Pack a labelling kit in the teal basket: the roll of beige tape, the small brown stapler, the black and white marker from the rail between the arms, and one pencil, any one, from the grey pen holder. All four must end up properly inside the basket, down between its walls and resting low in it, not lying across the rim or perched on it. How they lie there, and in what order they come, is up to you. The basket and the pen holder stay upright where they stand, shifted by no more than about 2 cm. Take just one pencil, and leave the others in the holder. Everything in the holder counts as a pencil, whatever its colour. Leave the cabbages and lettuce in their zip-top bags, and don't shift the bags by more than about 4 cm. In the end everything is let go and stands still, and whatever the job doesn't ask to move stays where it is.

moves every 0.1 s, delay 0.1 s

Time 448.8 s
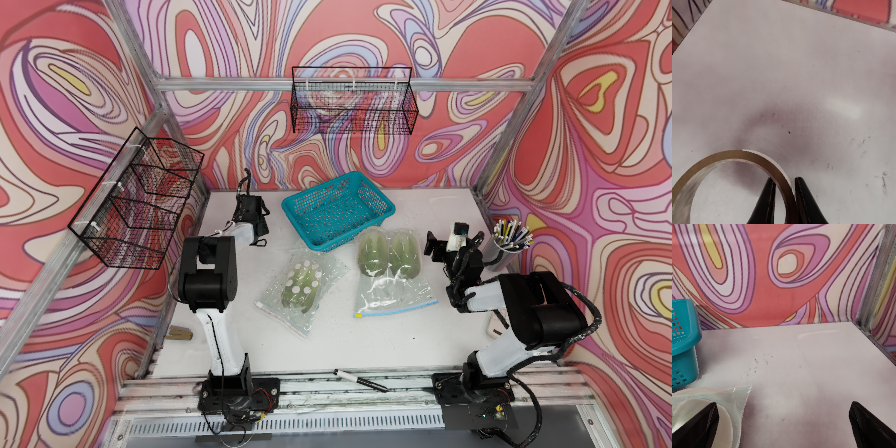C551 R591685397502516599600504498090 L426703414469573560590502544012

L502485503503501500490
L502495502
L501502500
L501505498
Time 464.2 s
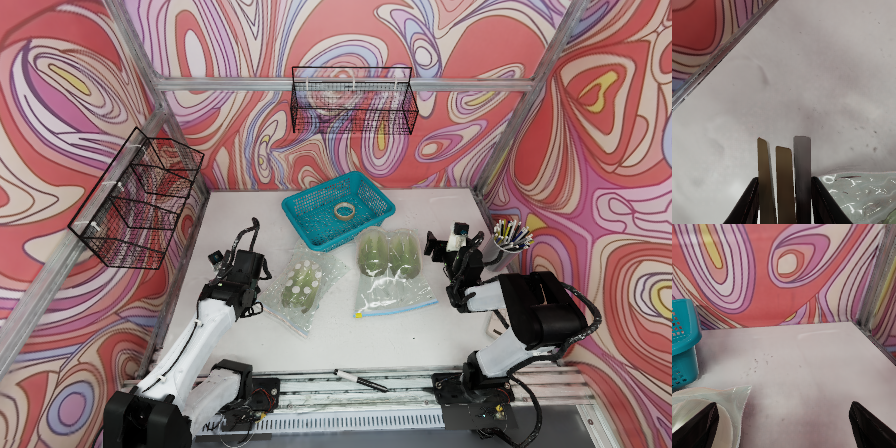C551 R591685397502516599600504498090 L432688349457577547577504563034

L556475575504530497490
L557477573504530497490
L560480572504528497490
L561481571504526497490
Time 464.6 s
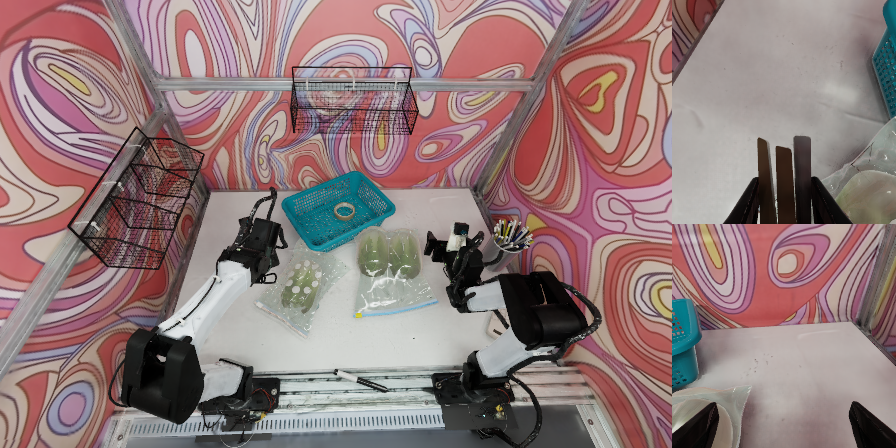C551 R591685397502516599600504498090 L446681371472577557591503541034

L563483570504523497490
L563485569504521497490
L564489567504520497490
L564493565503520496490
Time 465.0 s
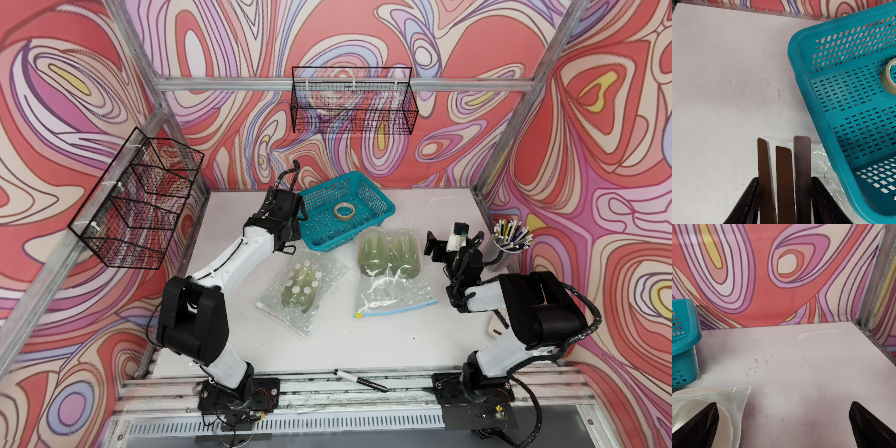C551 R591685397502516599600504498090 L464676393484576563598503521034

L563501563502519497490
L561507561501517497490
L551520551500514498490
L542531542498512498490
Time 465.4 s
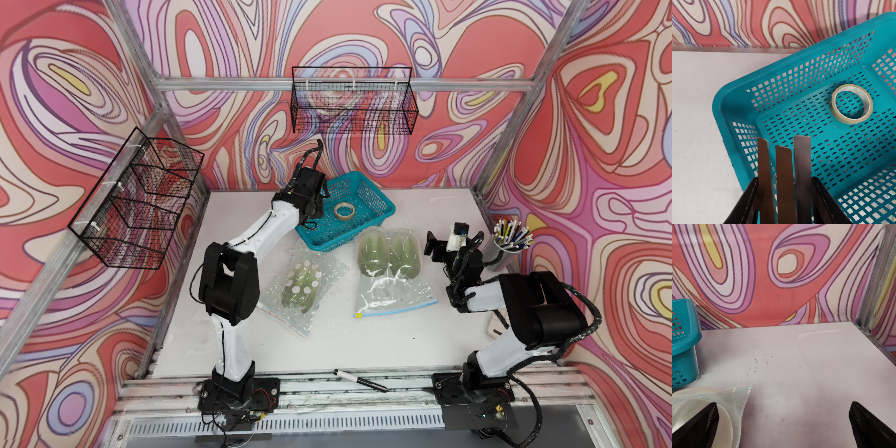C551 R591685397502516599600504498090 L481675415495574567600501507034

L530542532497509499490
L524545531498507499490
L521548529499506498490
L520547530500506497490
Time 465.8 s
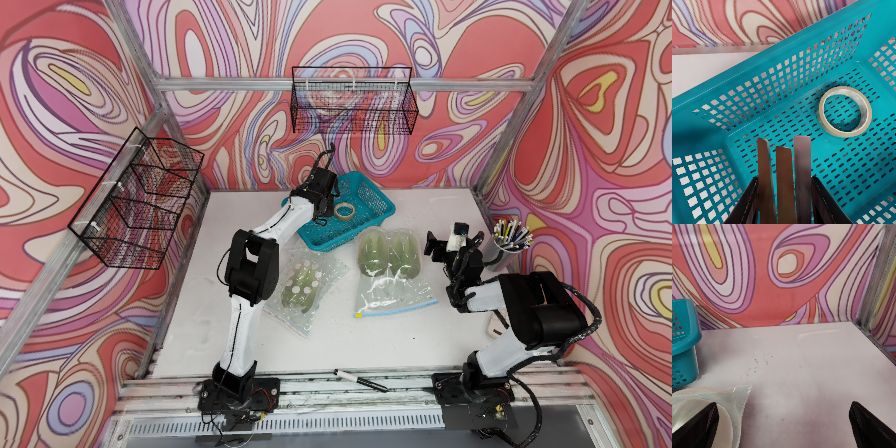C551 R591685397502516599600504498090 L488688424497577563600503502034

L520545530501505497490
L519544531502505497490
L516536526502504496490
L513531520502504496490
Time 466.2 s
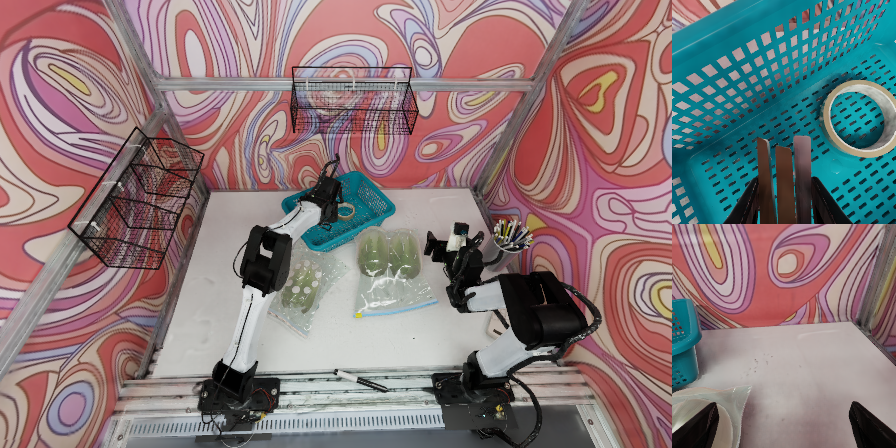C551 R591685397502516599600504498090 L491703431497579561600504501034

L511524514502504496490
L510520513503504496490
L509514512503504496490
L508511510502503496490
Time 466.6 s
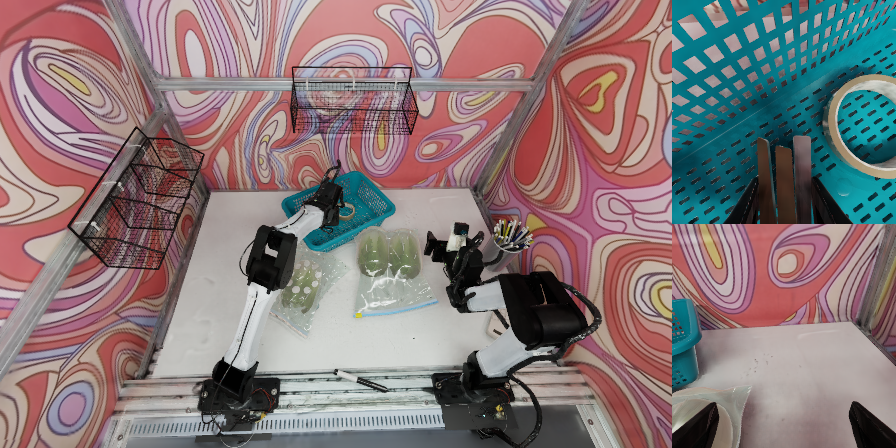C551 R591685397502516599600504498090 L492710433497579561600504500034

L507510507502503497515
L507509507502503497515
L507508507502503497514
L506510505501503497500
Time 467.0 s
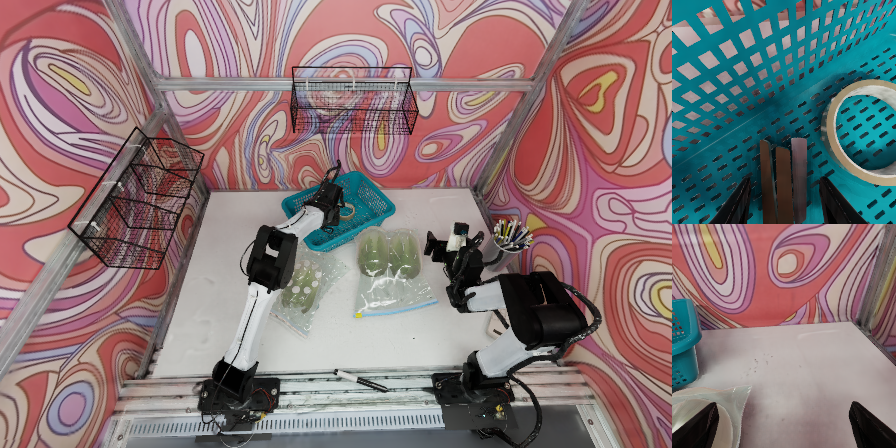C551 R591685397502516599600504498090 L493710434498578562600503500047

L505511503499503498500
L503511501499503499500
L501507500
hold
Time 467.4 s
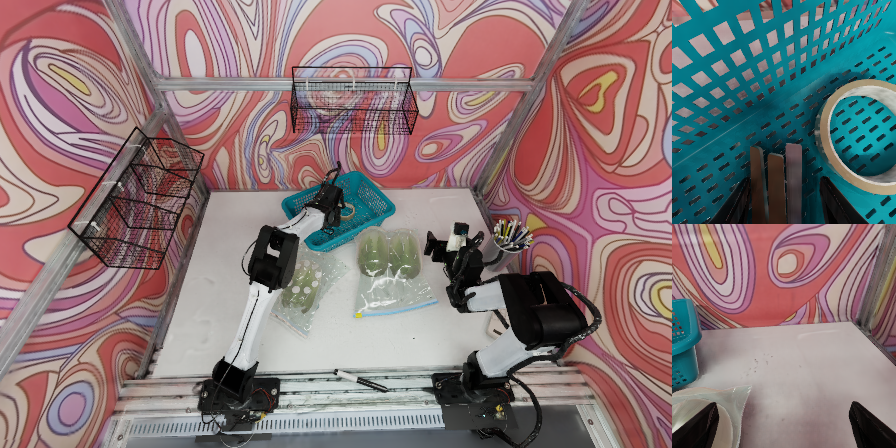C551 R591685397502516599600504498090 L494712435501578563600501498047

hold
hold
hold
hold
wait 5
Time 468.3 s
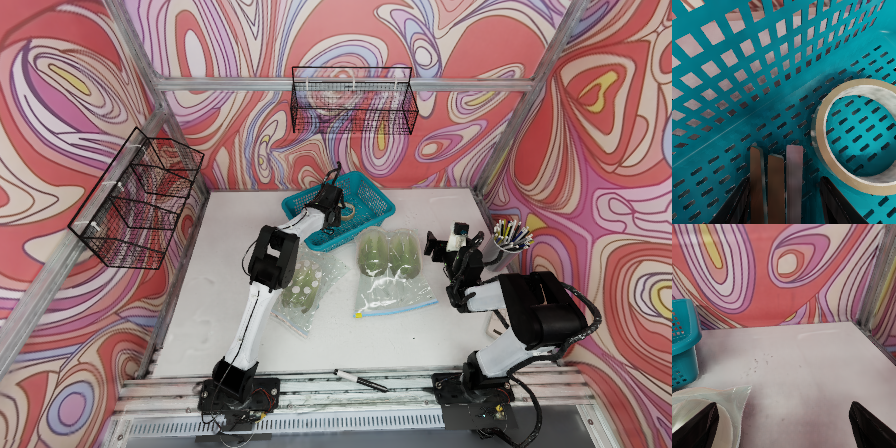C551 R591685397502516599600504498090 L495713435502578563600501496048

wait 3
L499486498
L498475497
L495456489501499499500
L493437483503499498500
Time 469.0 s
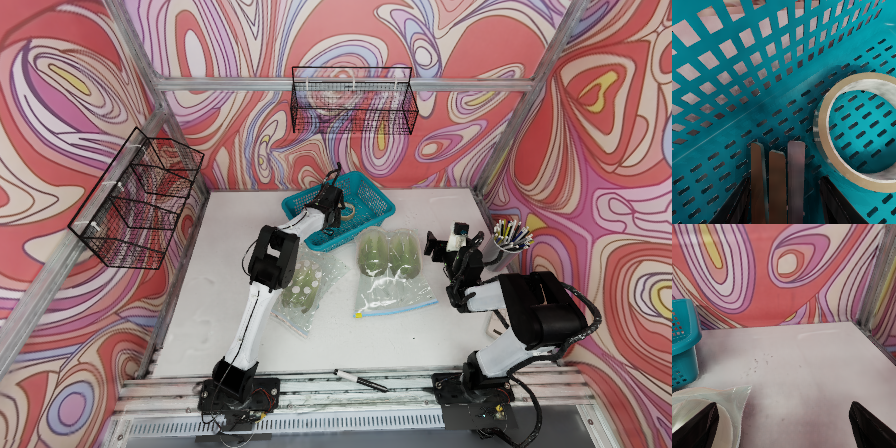C551 R591685397502516599600504498090 L495713434501579561600502496048

L491417477506500497500
L490409474507500497500
L491417466506501498500
L491430460503503499500
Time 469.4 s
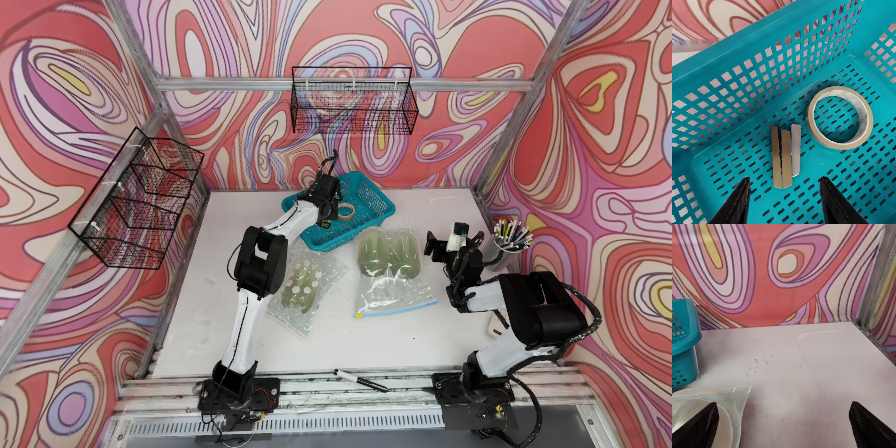C551 R591685397502516599600504498090 L492692428503576565600499496048

L497455442500510500500
L506471428499517501500
L516485417499524501500
L524486419502528499500
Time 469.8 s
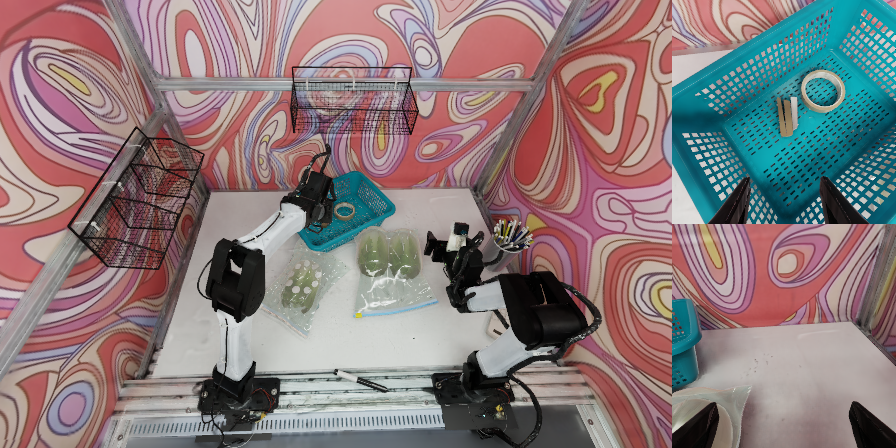C551 R591685397502516599600504498090 L490680409508577564599500488048

L526486423504531497500
L526488425505532497500
L526491425505533496496
L526495424505534496500
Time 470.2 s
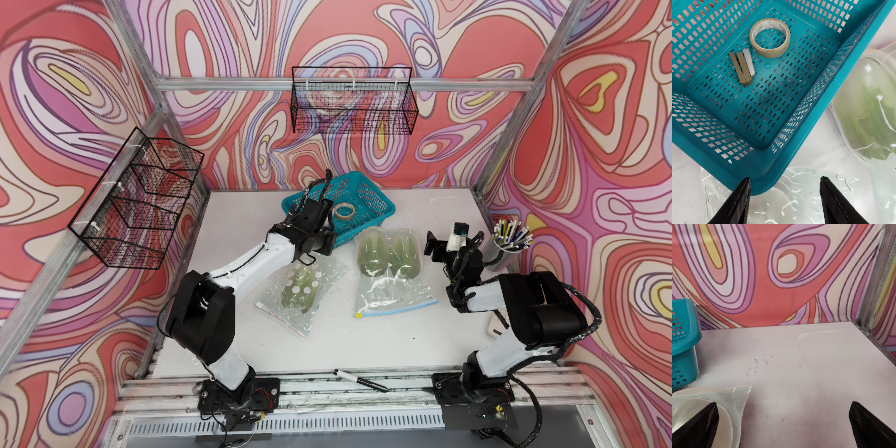C551 R591685397502516599600504498090 L495680382526578558592500460047

L525499423504536496500
L524501422504538497500
L522505422503541497500
L521508420503543497500
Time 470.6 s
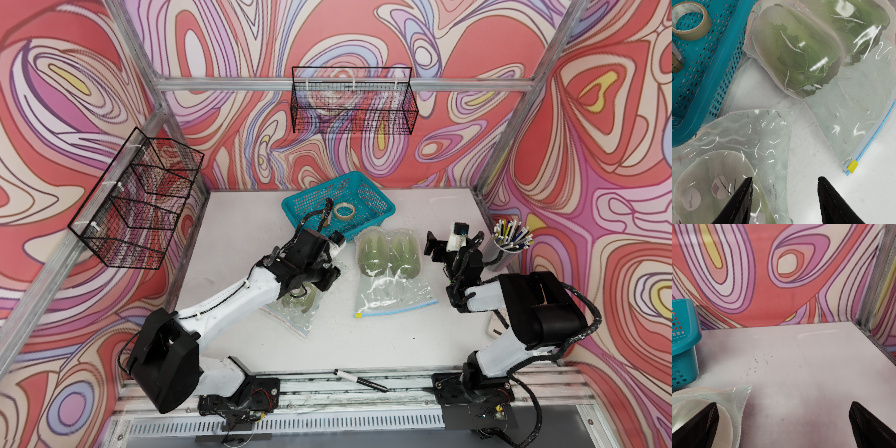C551 R591685397502516599600504498090 L502683357545577546572499430044

L519513420502544497500
L517517418501545497500
L514521418501546496495
L512524418501546496495
